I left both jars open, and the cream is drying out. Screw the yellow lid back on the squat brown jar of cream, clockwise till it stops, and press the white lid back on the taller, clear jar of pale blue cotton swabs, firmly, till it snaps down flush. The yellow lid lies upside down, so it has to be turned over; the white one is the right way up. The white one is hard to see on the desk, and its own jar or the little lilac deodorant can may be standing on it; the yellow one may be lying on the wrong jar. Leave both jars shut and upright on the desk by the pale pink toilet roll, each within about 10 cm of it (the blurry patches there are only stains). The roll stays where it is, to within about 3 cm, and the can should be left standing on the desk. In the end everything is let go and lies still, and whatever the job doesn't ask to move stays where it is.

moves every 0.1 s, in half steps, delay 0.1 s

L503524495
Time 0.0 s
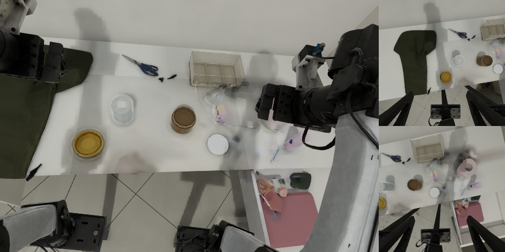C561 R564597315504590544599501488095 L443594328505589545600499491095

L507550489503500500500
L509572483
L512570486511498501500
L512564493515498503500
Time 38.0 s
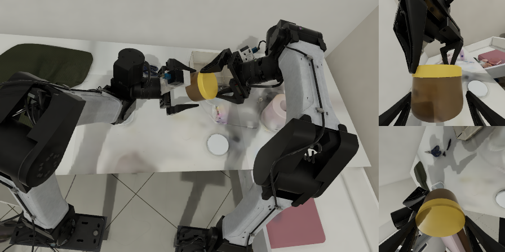C561 R532617346432571518563569465082 L528624344597512520513540409094

L518498506
L512502506
L507500505
L501498504
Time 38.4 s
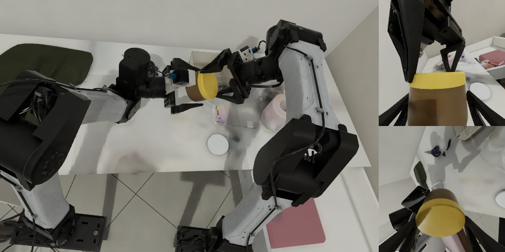C561 R532617346432571518563569465082 L531624345597512519513540409094

L500496503503498498495
L500498503502498499495
hold
hold
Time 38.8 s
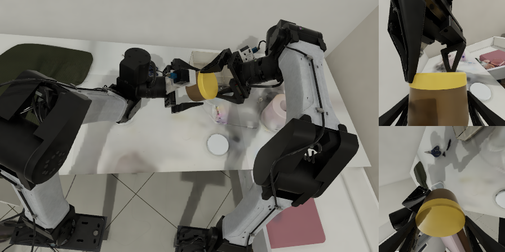C561 R532617346432571518563569465082 L530624345597512520514540409090

hold
hold
L500500500502500499495
L500500500502500499495
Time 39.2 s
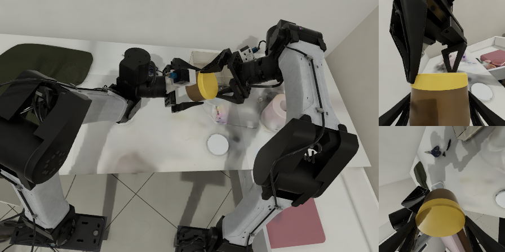C561 R532617346432571518563569465082 L531623345597511521514541410089

L500502497500500500494
L499502498500500500494
L499502498498500501494
L499502498498500501494
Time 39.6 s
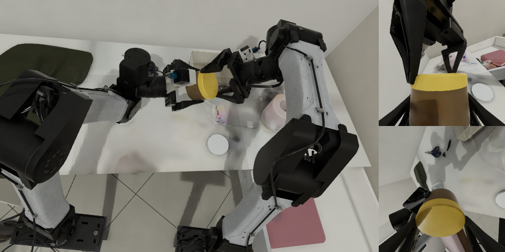C561 R532617347432571519563570465082 L531623345597511521514541410081

L499502498500500500495
L499502498498500501495
L499502498500500500507
hold
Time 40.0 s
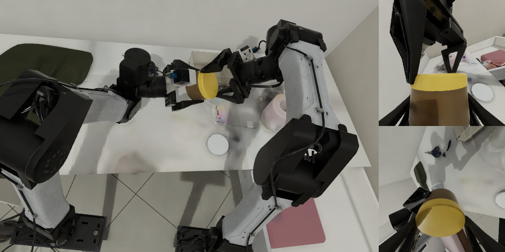C561 R532617347432571519563569465082 L531623345597511521514541410081

R498500497479520506490
R499498498459542512490 L497500500
R499498498442560517490 L498498501
R498498501432570520490
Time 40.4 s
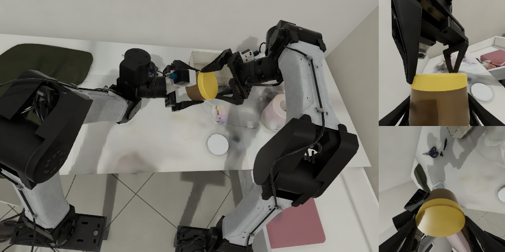C561 R532618347432571518557567453082 L531623345597511520514541410081

R498496501428576521490 L498498504
R498496501425580524490 L498496504
R497494502423584525490 L499496506
R498494504420586525490 L501494504
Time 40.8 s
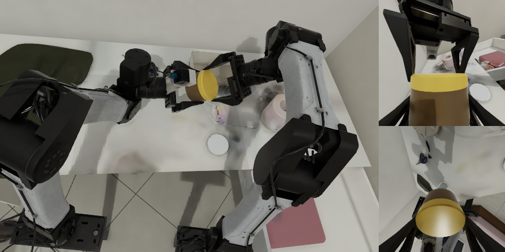C561 R533619346433572518529547416082 L531624345597512520514538409081

R498494504420586525490 L501494504506500501500
R498492507419590526490 L502492506508500501500
R499492508441568519490 L502492506510500500500
R499492508460548514490 L502490506510500500500
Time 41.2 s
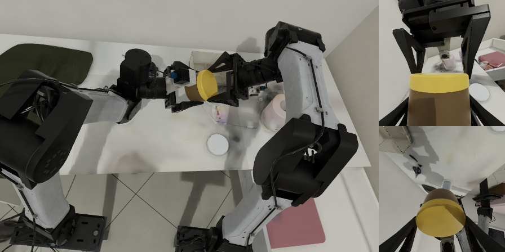C561 R533619346433572517494517402082 L531624345597512519514537408081

R500494510476530509490 L502490506507500499500
R501494507487520506490 L501490504
R501494507491516505490 L502490503
R501494507491514505490 L501490502
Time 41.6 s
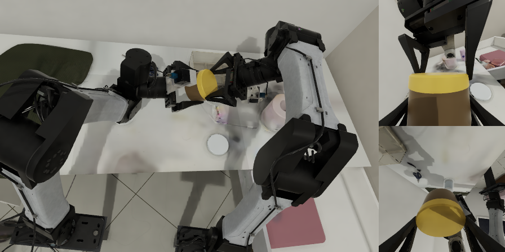C561 R533619346433572517485510402082 L531624345597513520514539409080

R499494506494512505490 L501492502
R498494504494510505490 L500492500
R500494503495508504490 L502492499
R500494503497504502490 L500492497
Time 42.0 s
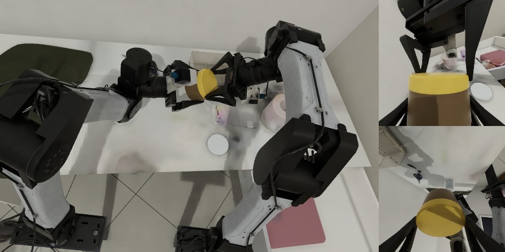C561 R533619347433572518482507402082 L531624346597513520514539409081

R500494503 L500492497
R500494503 L500492497
R500494503 L500494497
R500496503 L500494497
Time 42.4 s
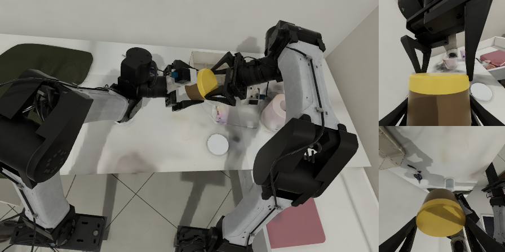C561 R533619347433572518481506402082 L531624346597512520514539409081

L500496497
hold
hold
hold
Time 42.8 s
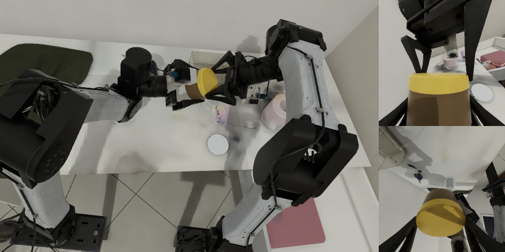C561 R533618347433572518481506402082 L531623346597512521514539409081

hold
L499500498503502500514
L499500498503502500514
R500502500506496498490 L499504498496500501509
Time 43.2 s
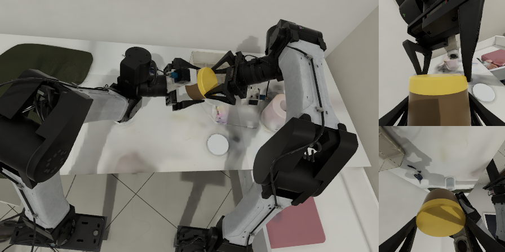C561 R533619348432571518476502403082 L531622346598509520514546412093

R498498497510490497490 L499514498487498503500
R495496494510490497490 L499516498484498502500
R495496491509490495490 L497516500484498502500
R495496491508490497490 L473512495484498502500
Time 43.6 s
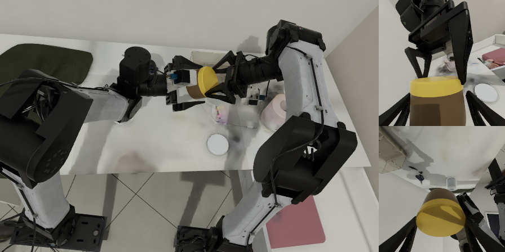C561 R534619348432571519476504403082 L531622345598509520514546412093

R498496491506492498490 L449508490487498503500
R499496493528470491490 L422500485487494503500
R499496493549448484490 L410494482487490503500
R499496493553444484490 L427496481487490503500
